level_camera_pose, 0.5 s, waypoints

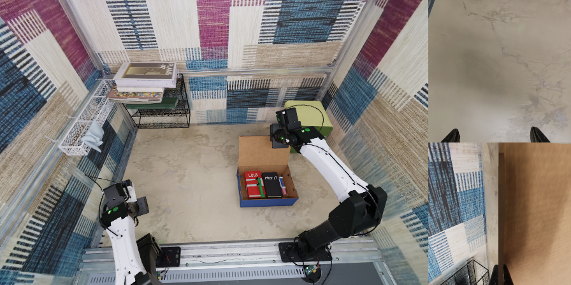R 249 625 541, -4 73 68, 2 68 -73, 2. L -351 778 276, -15 89 43, 94 0 33, 61. Camera 883, -2 78 63, 100 3 0
R562656385496573568502568427002 L412695319485589543594500533061

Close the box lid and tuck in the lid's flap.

R563654379497553585502585447000 L412694319486589543594500533060
